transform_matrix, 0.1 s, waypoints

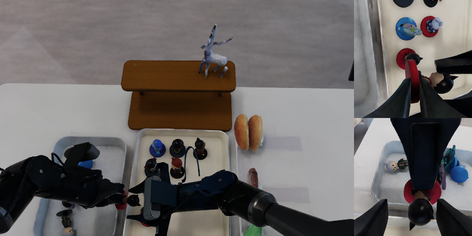R 237 122 137, 3 86 -51, 99 4 12, 47. L 246 166 144, 15 -49 -86, -4 -87 49, 9. Camera 5 -12 866, 52 7 -85, 6 -100 -4
right matrix: -0.123 0.992 0.029 0.237 0.506 0.038 0.861 0.122 0.853 0.120 -0.507 0.137; gripper: 0.047
left matrix: 0.987 -0.044 0.152 0.246 0.036 -0.873 -0.486 0.166 0.154 0.485 -0.861 0.144; gripper: 0.009

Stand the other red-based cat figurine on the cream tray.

right matrix: -0.126 0.991 0.054 0.243 0.517 0.019 0.856 0.125 0.847 0.136 -0.514 0.133; gripper: 0.049
left matrix: 0.989 -0.032 0.147 0.246 0.043 -0.875 -0.482 0.165 0.144 0.483 -0.863 0.144; gripper: 0.000
